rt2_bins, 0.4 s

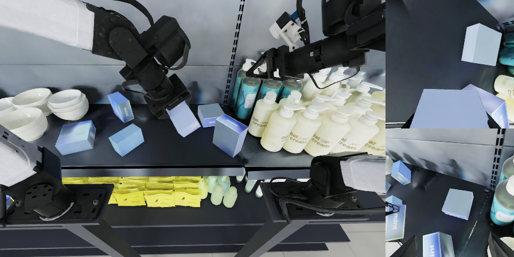R 251 -189 232, 62 56 -55, 49 -82 -28, 73. L 218 35 139, 44 -31 -84, 33 -81 48, 57. Camera -165 3 404, 75 -2 -66, -2 -100 1

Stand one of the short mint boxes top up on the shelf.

0 109 163 126 146 136 163 56 127 131 146 103 104 144 114
